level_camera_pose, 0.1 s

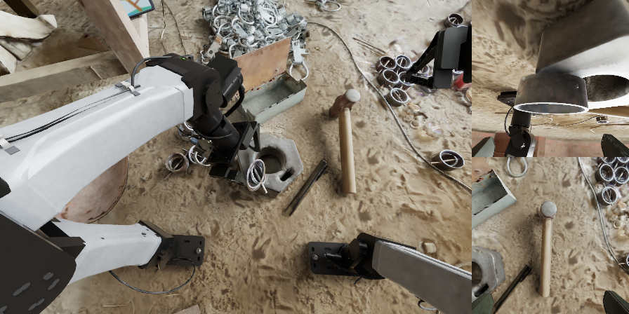R 309 235 229, 2 87 49, 100 -1 -2, 92. L 12 415 154, 50 82 -27, 38 7 92, 91. Camera 542, -4 92 39, 100 4 0
R577559307502587549600499498092 L503604288550582473538507592091

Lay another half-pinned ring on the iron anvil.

L498598295544588481539501592091
